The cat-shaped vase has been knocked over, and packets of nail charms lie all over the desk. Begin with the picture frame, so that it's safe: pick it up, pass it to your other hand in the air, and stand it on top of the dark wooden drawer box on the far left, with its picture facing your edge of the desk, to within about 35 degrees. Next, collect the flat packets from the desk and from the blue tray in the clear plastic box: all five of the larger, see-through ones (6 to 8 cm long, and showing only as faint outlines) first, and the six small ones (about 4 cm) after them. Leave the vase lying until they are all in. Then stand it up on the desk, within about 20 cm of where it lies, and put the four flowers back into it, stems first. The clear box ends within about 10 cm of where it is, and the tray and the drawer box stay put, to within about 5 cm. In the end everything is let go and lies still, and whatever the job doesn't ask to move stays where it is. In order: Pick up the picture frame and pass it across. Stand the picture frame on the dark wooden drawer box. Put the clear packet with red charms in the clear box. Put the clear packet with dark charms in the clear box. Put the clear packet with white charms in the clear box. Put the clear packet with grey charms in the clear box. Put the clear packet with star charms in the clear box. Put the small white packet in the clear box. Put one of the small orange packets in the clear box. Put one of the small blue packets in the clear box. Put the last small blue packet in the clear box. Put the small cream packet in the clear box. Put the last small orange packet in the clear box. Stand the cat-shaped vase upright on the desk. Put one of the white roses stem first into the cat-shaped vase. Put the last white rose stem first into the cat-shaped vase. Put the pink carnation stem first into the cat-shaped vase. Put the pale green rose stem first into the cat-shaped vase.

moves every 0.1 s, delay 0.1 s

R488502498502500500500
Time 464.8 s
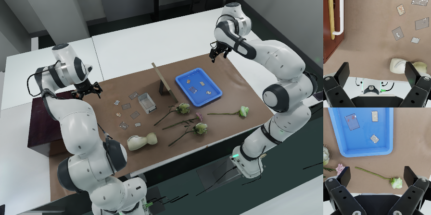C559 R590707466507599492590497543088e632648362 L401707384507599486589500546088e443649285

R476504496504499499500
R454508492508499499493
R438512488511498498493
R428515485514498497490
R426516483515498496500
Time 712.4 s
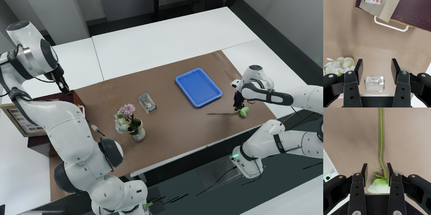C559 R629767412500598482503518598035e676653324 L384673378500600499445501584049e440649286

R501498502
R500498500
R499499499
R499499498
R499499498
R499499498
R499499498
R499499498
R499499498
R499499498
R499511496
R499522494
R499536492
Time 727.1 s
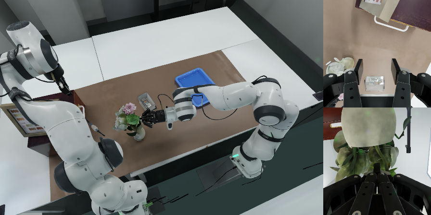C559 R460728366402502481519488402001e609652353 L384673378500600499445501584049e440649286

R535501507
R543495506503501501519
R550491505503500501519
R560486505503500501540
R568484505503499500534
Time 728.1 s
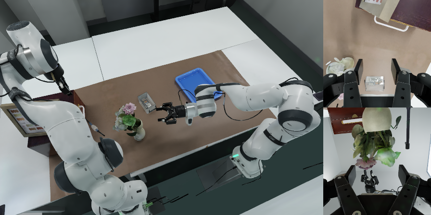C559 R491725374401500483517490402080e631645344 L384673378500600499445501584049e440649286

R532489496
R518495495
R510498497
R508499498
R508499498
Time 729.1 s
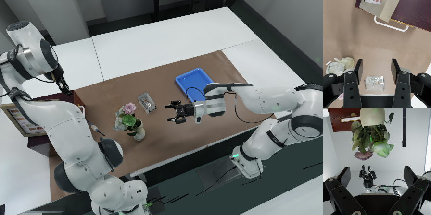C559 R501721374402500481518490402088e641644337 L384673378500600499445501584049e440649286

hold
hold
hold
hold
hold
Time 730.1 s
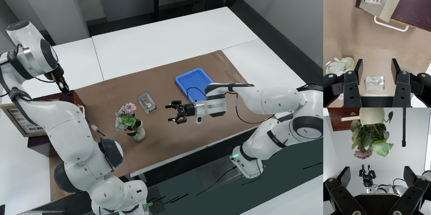C559 R502721374402500481518490402088e642644337 L384673378500600499445501584049e440649286

hold
hold
hold
hold
hold
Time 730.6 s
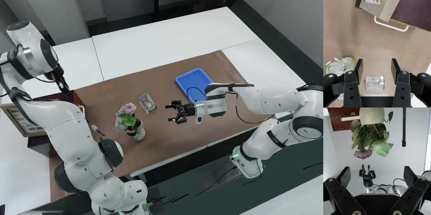C559 R502721374402500481518490402088e642644337 L384673378500600499445501584049e440649286

done
